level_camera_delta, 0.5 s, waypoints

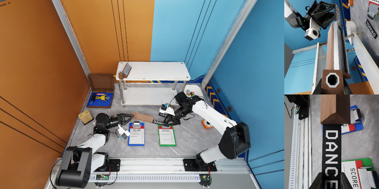R 160 695 355, -66 72 -19, 12 35 93, 29. L -57 661 380, 94 -1 33, -9 95 28, 27. Camera 863, 1 76 65, 100 -1 0

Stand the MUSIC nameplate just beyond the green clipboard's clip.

R481497503501500501471 L500500499500501500473
